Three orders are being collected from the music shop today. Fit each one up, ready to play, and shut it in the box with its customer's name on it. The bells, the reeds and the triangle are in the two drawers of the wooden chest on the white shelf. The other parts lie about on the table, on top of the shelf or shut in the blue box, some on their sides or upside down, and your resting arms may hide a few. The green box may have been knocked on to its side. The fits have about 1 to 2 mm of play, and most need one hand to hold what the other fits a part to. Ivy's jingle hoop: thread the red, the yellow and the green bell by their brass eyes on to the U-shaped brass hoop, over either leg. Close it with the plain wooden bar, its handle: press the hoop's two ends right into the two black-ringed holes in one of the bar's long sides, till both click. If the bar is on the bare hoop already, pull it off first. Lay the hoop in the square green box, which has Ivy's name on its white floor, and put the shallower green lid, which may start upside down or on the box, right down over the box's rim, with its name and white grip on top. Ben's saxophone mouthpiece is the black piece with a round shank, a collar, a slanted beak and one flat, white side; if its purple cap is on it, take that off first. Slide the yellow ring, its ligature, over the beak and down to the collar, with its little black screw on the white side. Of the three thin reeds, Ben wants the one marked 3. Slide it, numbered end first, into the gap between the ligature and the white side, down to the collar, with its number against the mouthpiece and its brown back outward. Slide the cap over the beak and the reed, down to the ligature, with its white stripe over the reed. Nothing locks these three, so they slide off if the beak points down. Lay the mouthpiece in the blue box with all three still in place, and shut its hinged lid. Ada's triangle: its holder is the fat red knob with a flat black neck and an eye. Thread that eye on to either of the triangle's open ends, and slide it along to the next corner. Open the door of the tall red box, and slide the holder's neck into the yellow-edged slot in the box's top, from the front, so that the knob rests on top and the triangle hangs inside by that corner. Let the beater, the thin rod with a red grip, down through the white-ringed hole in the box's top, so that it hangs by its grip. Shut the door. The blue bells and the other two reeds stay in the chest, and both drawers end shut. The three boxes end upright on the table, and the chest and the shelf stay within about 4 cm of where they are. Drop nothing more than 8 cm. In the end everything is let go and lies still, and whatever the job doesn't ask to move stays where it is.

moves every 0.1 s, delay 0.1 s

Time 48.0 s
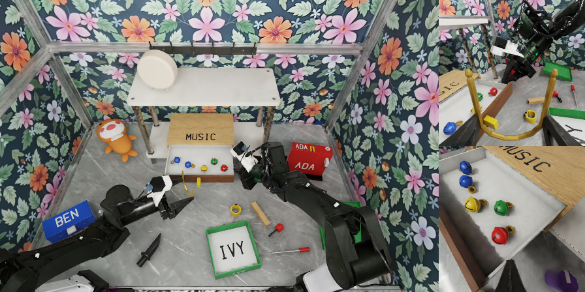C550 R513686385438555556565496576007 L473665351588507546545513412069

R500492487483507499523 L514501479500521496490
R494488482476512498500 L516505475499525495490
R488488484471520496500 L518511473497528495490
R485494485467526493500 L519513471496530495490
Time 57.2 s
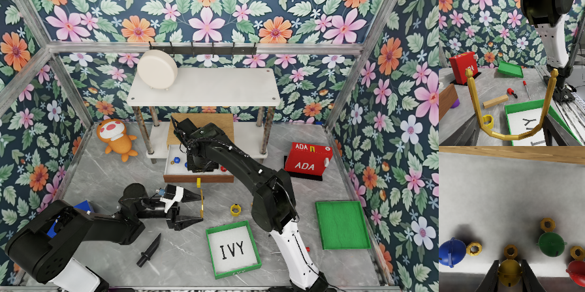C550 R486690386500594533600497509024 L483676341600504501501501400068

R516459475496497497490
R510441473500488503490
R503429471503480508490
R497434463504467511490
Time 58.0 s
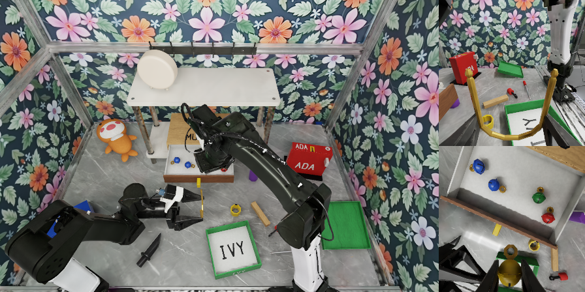C550 R491662366476593528585506552024 L483676341600504501501501400068

R484473458509452514490
R483475459512453516490
R483476459515454517490
R484480458516454518490
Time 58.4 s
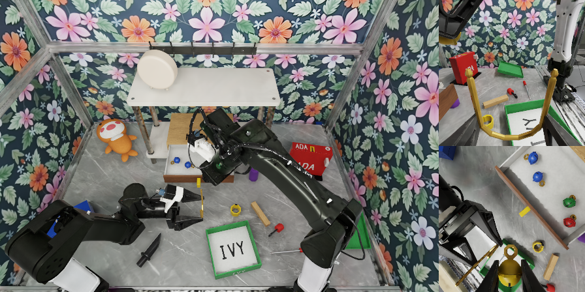C550 R491657355458588521559509580024 L483676341600504501501501400068

R483482458517455519490
R484485460517457519490
R485487462517459518490
R486496471513468515490
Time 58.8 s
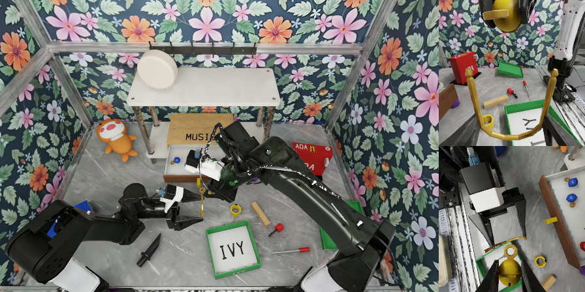C550 R490654343440579511522503597024 L483676341600504501501501400068

R487504478510476513490
R490512487504486508490
R493516492500493504490
R491506496500496504490
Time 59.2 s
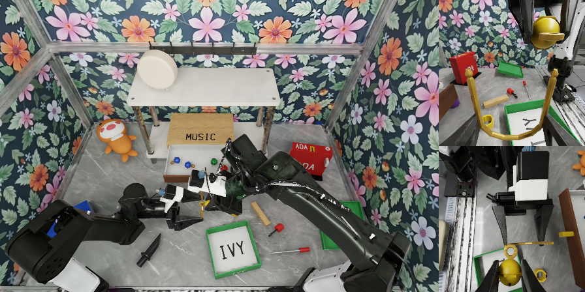C550 R490658336433574504502497600024 L483676341600504501501501400068

R491500497500497504490
R491494498501497505490
R491493498501497504490
R492494497500497504490
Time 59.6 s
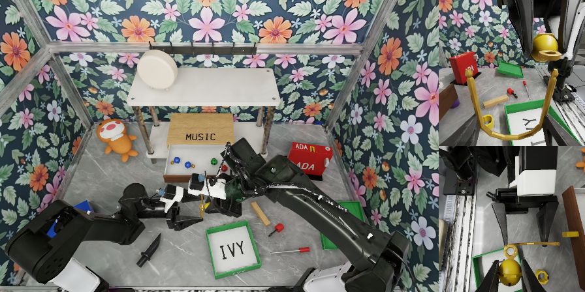C550 R490660336433574503502497600024 L483676341600504501501501400068

R492495497500497504490
R493495498500498503490
R495497499
R497498499
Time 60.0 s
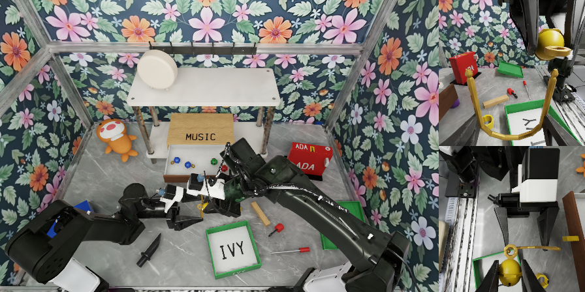C550 R488659335432573502500497600024 L483676341600504501501501400068

R498499501
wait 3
R501501502
R502503503
R503505502
R504508502
R504509500
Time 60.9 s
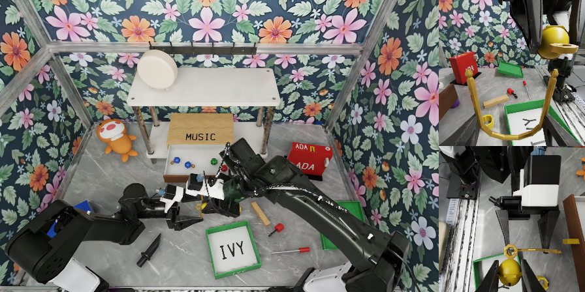C550 R488659335431572502499496600025 L483676341600504501501501400068

R504511499
R504509499
R503508500
R503506499
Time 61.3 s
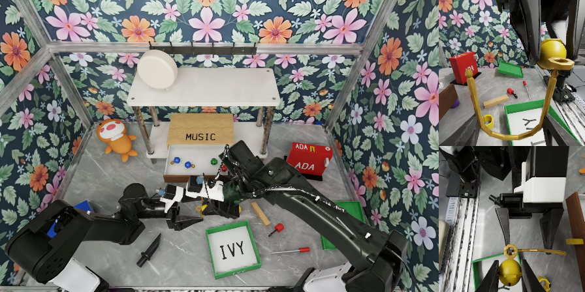C550 R488662335431572501499497600025 L483676341600504501501501400068

R503506499501500501490
R503508499
R503509499
R503509499
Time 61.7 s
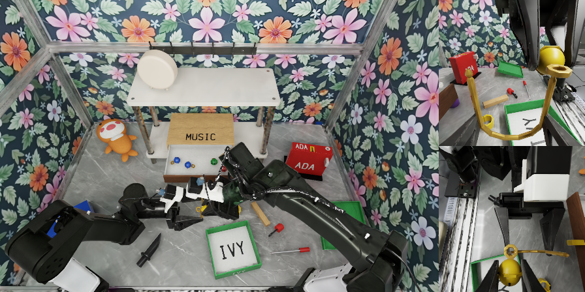C550 R487663335430571502498496600025 L483676341600504501501500400068

R504511499
R505513498
R506515498498501498490 L500498501
R505515498498501497490 L500498501
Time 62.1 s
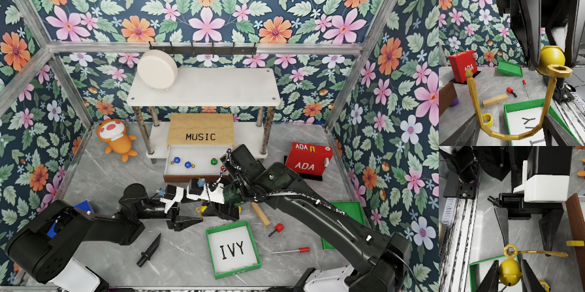C550 R487663335429570503498495600025 L483677341600505501501499400068

R505514498497501496490 L500497501
R505514498497501496490 L500497501
R506514499497501496490 L500497501
R506514499497501496490 L500497501
R506514499497501496490 L500497501
R505514498497501496490 L500497501
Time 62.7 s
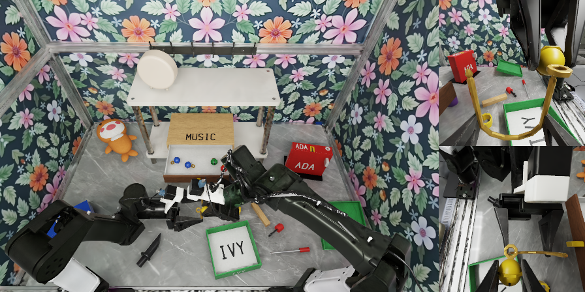C550 R487663335428570503498494600025 L483677341600505501501499400068

R500500500500500500490 L500497501
L500497501
L500497501
L500497501
R503497499498501498490 L500497501
R506493498497501497490 L501497501
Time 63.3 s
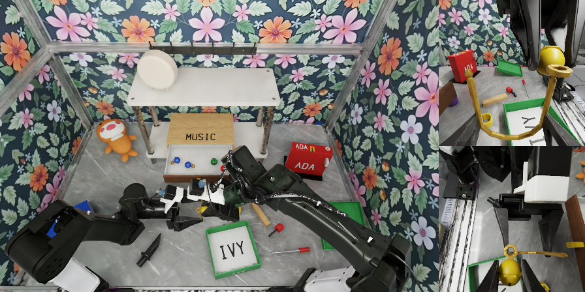C550 R487663335428569503498494600025 L483677341600505501501500400068

R505484499498501498490 L501498501
R504476500
R501479502501500500490 L500504500
R498484505503500502490 L500507500496500502490
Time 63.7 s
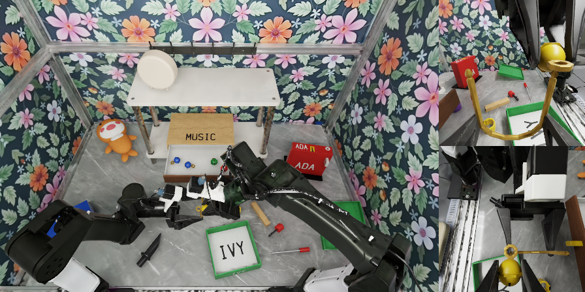C550 R487659334429570501498496600025 L483674341600502501501504400068

R500495502 L500507500496500502490
R500500501 L500507500496500502490
R500503500501500500490 L500507499497500502490
L500507499497500502490
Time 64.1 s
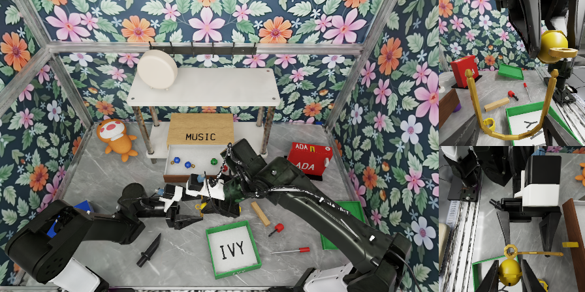C550 R487659334429570502498496600025 L483675341600503501501503400068

R500498501 L500506500
R500497502 L500504499
R500497502 L500503499
R500497502 L500502499
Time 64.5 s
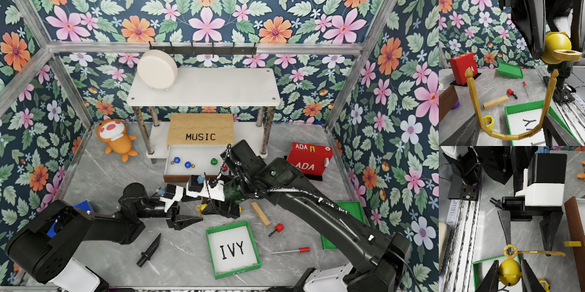C550 R487659334429571501498496600025 L483676341600504501501501400068

R500497502
R500497502
R500497502
R500497501
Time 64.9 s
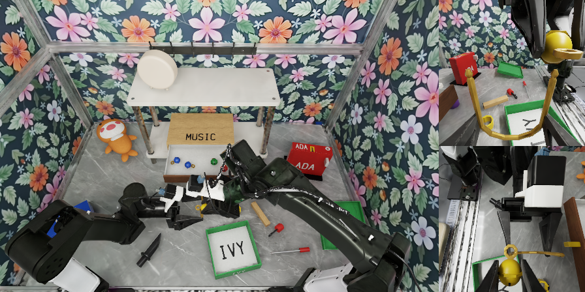C550 R487659334429570501498496600025 L484676341600504501501500400068

R501498501
R501498500
R501498500
hold
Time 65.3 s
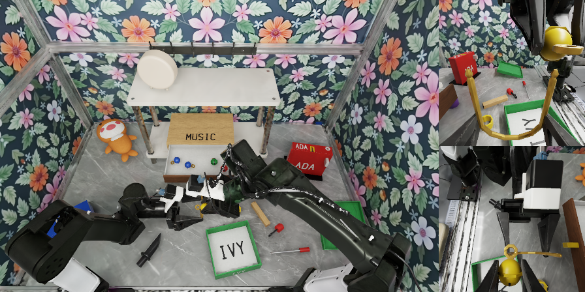C550 R487659335428570502498495600025 L483676341600504501501500400068

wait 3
R501503501
R503505502500500501490
R504507501
R505506501
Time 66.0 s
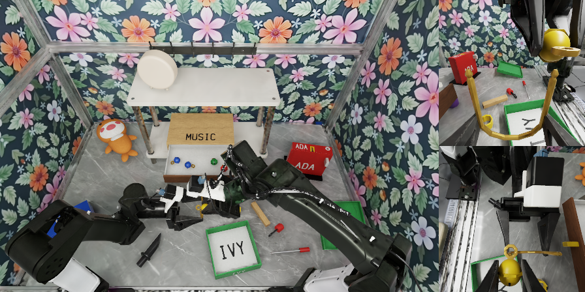C550 R488660335429570502498494600025 L483676341600504501501500400068

R503503501500500501490
hold
hold
hold
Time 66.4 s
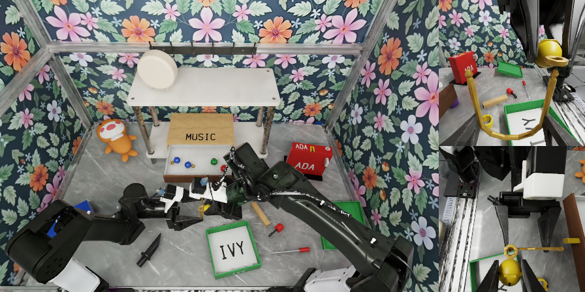C550 R489661335429570503498494600025 L483676341600504501501500400068

hold
hold
hold
hold
hold
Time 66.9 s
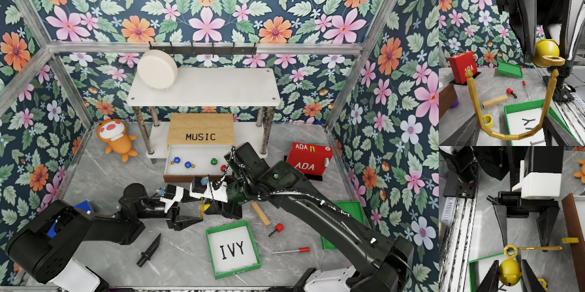C550 R489661335429570503499494600025 L483676341600504501501500400068

hold
hold
hold
hold
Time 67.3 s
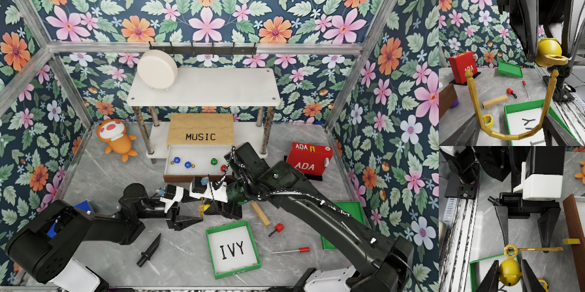C550 R489661335428570503498494600025 L483676341600504501501500400068

R499502499
R498504499501500500490
R499505499
R499504499
R498502500
R498502500
